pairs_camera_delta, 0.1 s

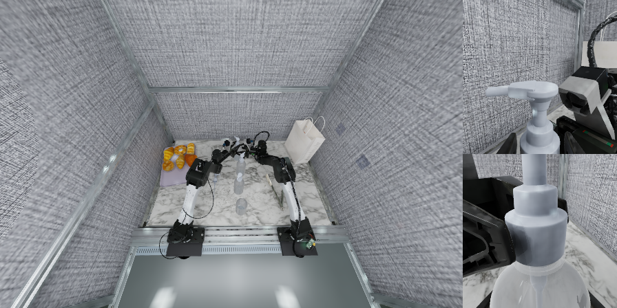R 48 -35 1042, -99 -12 11, 16 -76 63, 65. L 41 -71 988, 74 -63 22, 65 61 -45, 37. Camera 905, 0 -62 -79

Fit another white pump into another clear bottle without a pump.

R: position x=+1 y=-1 z=+1 rotation rx=+0.2 ry=+0.1 rz=+0.2 grip=-4 | L: position x=-1 y=-3 z=-4 rotation rx=+0.0 ry=+0.1 rz=+0.0 grip=+18
